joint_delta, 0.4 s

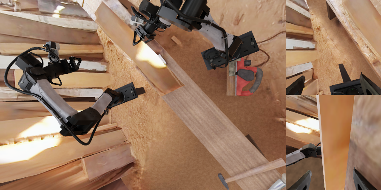R joints 39 125 54 33 -65 55, 228 76 45, -32 91 -25, 8 -23 -97, 69. L joints 23 70 78 -81 14 35, 231 367 240, 36 -10 -93, -24 -97 1, 91. Camera -65 -190 898, 3 38 -93, -35 -86 -36

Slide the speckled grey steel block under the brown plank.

R393487541298451345501 L500500500500500500501
